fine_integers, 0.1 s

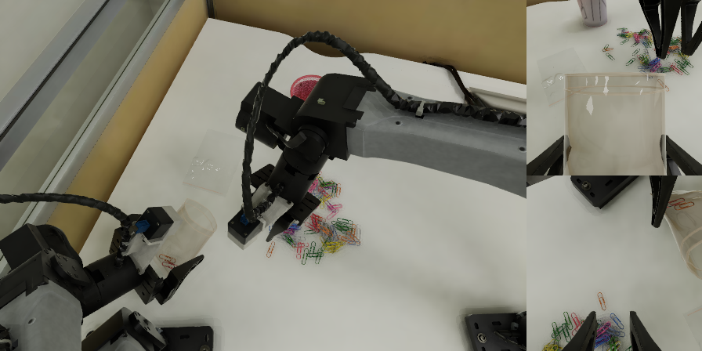R 173 126 96, -40 36 -84, 67 74 0, 32. L 159 259 84, 55 -64 -54, -77 -64 -2, 83. Camera 25 143 592, 44 -4 -90, -4 -100 2
17258,12576,9565,-9400,-24253,-2744,3198,15943,25947,8396,22228,-10552,12233,8280

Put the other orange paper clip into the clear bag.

16557,10474,6483,-7505,-25804,-1437,3314,15936,25939,8388,22224,-10545,12220,7932
